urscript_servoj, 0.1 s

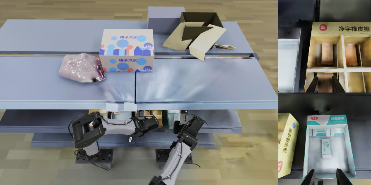R joints -37 23 19 -47 -24 -28, 179 -270 91, 70 0 -71, 0 -100 0, 34. L joints -70 94 49 -26 -38 -64, 213 -32 61, 67 -2 -74, -1 -100 2, 21. Camera -169 -17 971, 54 -1 -84, 0 -100 1
servoj([-0.6372, 0.3940, 0.3280, -0.8253, -0.4209, -0.4815]) # right
rq_move(160) # right
servoj([-1.2206, 1.6385, 0.8588, -0.4604, -0.6626, -1.1131]) # left
rq_move(196) # left

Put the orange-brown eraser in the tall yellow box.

servoj([-1.2195, 1.6451, 0.8465, -0.4556, -0.6539, -1.1031]) # left
rq_move(255) # left
